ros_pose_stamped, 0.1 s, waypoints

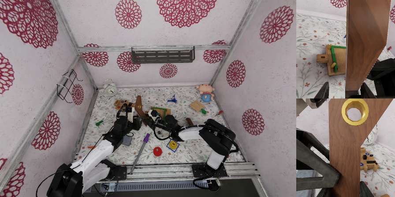R 295 81 181, 48 87 -9, 87 -49 2, 36. L 289 116 192, 74 -58 -35, -43 -80 42, 42. Camera -133 65 891, 64 -1 -77, -3 -100 -1
right_pose: {position: {x: 0.2952, y: 0.0808, z: 0.1809}, orientation: {x: -0.632, y: -0.378, z: -0.585, w: 0.338}}
right_gripper: {position: 0.0360}
left_pose: {position: {x: 0.2892, y: 0.1161, z: 0.1922}, orientation: {x: 0.817, y: -0.085, z: 0.482, w: 0.306}}
left_gripper: {position: 0.0419}

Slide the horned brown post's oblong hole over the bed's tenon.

right_pose: {position: {x: 0.2962, y: 0.0813, z: 0.1823}, orientation: {x: -0.634, y: -0.379, z: -0.583, w: 0.337}}
right_gripper: {position: 0.0000}
left_pose: {position: {x: 0.2990, y: 0.1092, z: 0.2086}, orientation: {x: 0.804, y: -0.079, z: 0.503, w: 0.308}}
left_gripper: {position: 0.0421}
